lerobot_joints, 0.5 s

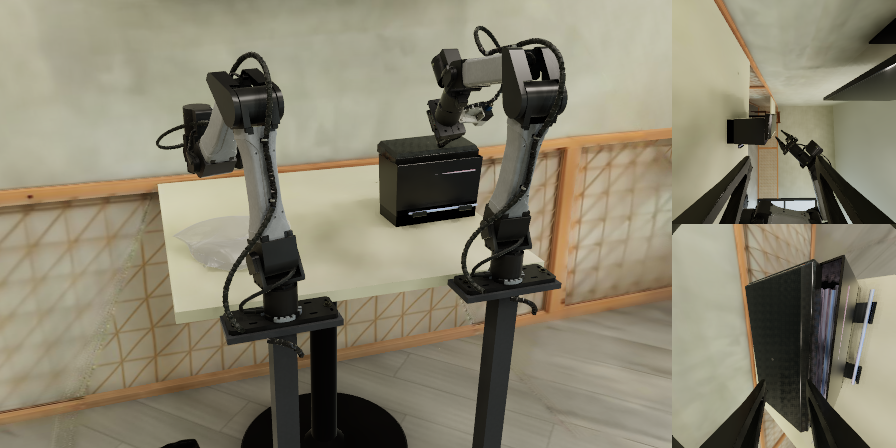R joints -1 79 66 -34 7 88, 386 -263 218, 68 -14 -72, -73 -1 -68, 43. L joints 13 103 53 51 74 -91, 430 168 240, 49 -87 1, 0 1 100, 65. Camera -1004 455 613, 88 -29 -37, -31 -95 0
{"right_j1.pos": -1.4, "right_j2.pos": 78.8, "right_j3.pos": 66.1, "right_j4.pos": -33.9, "right_j5.pos": 7.3, "right_j6.pos": 88.1, "right_grip.pos": 46, "left_j1.pos": 13.5, "left_j2.pos": 102.9, "left_j3.pos": 53.0, "left_j4.pos": 50.8, "left_j5.pos": 74.0, "left_j6.pos": -90.8, "left_grip.pos": 70}

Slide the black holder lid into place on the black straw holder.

{"right_j1.pos": -3.9, "right_j2.pos": 115.5, "right_j3.pos": 115.5, "right_j4.pos": -63.0, "right_j5.pos": -2.6, "right_j6.pos": 85.1, "right_grip.pos": 0, "left_j1.pos": 13.5, "left_j2.pos": 102.9, "left_j3.pos": 53.0, "left_j4.pos": 50.8, "left_j5.pos": 74.0, "left_j6.pos": -90.8, "left_grip.pos": 71}
